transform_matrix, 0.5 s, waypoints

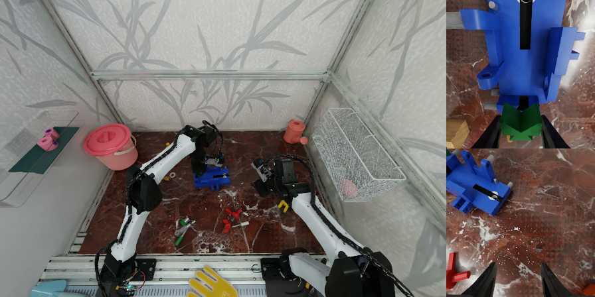R 308 -210 127, 55 39 -74, 58 -82 0, 50. L 382 49 107, 3 3 -100, -99 -12 -4, 38. Camera -53 -57 797, 64 0 -77, 0 -100 0
right matrix: 0.603 0.579 0.549 0.308 0.430 -0.815 0.388 -0.210 0.672 0.002 -0.740 0.127; gripper: 0.050
left matrix: 0.124 -0.992 0.033 0.382 -0.992 -0.123 0.029 0.049 -0.025 -0.037 -0.999 0.107; gripper: 0.038

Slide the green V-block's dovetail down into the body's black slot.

right matrix: 0.604 0.579 0.548 0.308 0.430 -0.815 0.388 -0.210 0.671 0.001 -0.741 0.127; gripper: 0.049
left matrix: 0.123 -0.992 0.001 0.380 -0.991 -0.123 0.050 0.051 -0.050 -0.008 -0.999 0.091; gripper: 0.028
